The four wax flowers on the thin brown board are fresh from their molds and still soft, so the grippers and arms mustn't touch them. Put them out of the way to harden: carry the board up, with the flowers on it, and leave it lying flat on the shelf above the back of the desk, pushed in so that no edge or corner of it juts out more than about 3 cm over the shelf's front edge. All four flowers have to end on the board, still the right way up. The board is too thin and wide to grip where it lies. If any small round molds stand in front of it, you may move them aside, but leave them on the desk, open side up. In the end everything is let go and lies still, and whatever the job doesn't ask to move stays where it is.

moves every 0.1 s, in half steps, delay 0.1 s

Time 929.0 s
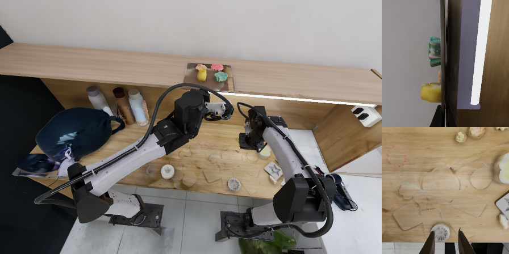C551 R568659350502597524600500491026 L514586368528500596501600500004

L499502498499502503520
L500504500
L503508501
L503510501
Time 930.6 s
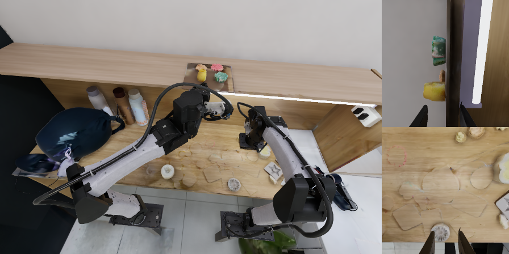C551 R568659350502597524600500491026 L514585367528500596500600500036

L500506500
L500506500
L502506499
L503506501
L501504502
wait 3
L497498488
L493494474
L485490448
L481486427
L479488426
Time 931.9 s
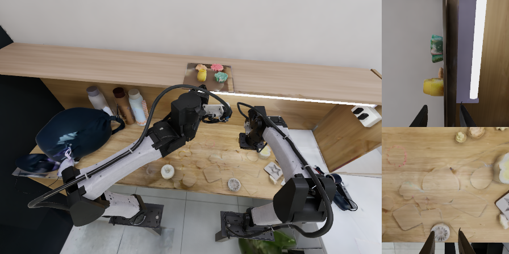C551 R568659350502597524600500491026 L513586363530501595499600500036

L476492437
L485500464500492500500
L492504484498492501500
L498508497499494503500
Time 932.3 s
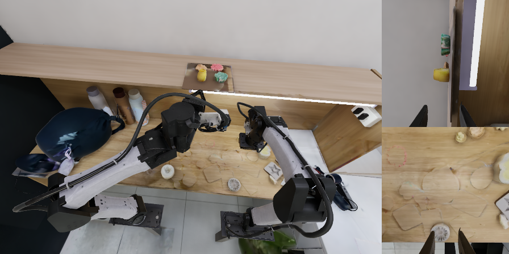C551 R568659350502597524600500491026 L510583353530499595501600501036

L501508497
L502504496
L502500496
L502498496
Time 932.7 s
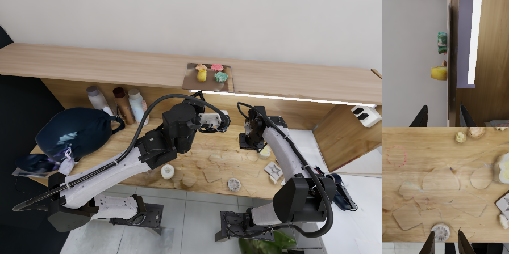C551 R568659350502597524600500491026 L509584353528500596500600500036

L503498498
hold
hold
hold
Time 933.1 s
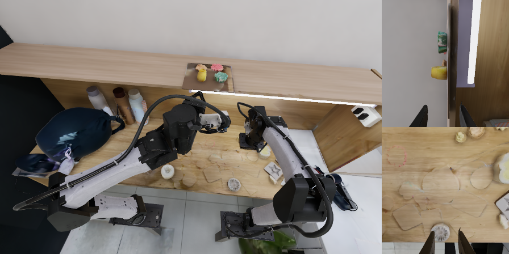C551 R568659350502597524600500491026 L509584353528500596500600500036

hold
hold
hold
hold
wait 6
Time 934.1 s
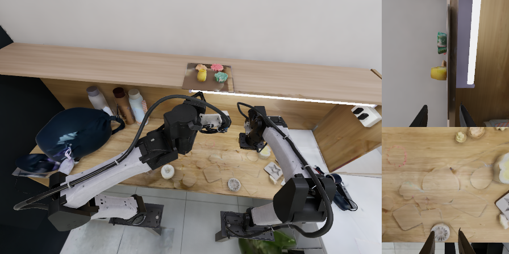C551 R568659350502597524600500491026 L510585353528500596499600500036

done
